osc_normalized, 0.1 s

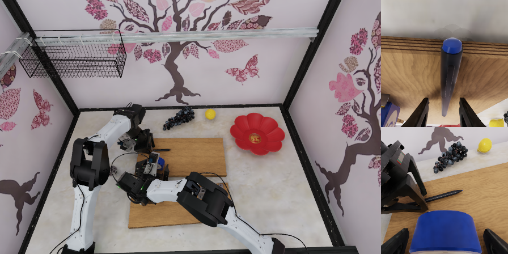R 375 98 49, 92 -21 -34, -26 -96 -12, 92. L 462 130 34, 0 -35 -94, 100 1 0, 37. Camera -115 -47 891, 63 -1 -77, -2 -100 -1

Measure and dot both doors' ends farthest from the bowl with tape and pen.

[-0.040, 0.003, 0.061, 0.000, 0.000, 0.000, -0.96, -0.004, 0.012, 0.079, 0.002, 0.005, 0.000, 0.19]
